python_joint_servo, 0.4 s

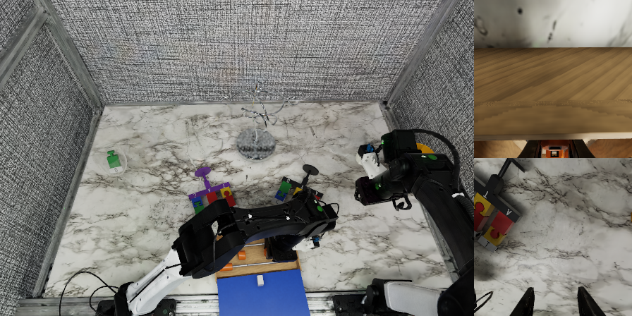R joints -2 74 60 -62 -4 -12, 260 -305 142, 26 5 -97, 17 -99 -1, 42. L joints -68 135 108 -80 -4 15, 150 -46 19, -4 31 -95, -100 -10 1, 23. Camera -92 49 844, 57 -1 -82, -2 -100 0
right.servo_j([-0.039, 1.283, 1.051, -1.076, -0.064, -0.202])
right.gripper.move(0.042)
left.servo_j([-1.191, 2.360, 1.891, -1.396, -0.069, 0.265])
left.gripper.move(0.023)

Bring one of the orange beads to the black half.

right.gripper.move(0.043)
left.servo_j([-1.173, 2.194, 1.674, -1.186, -0.030, 0.291])
left.gripper.move(0.000)
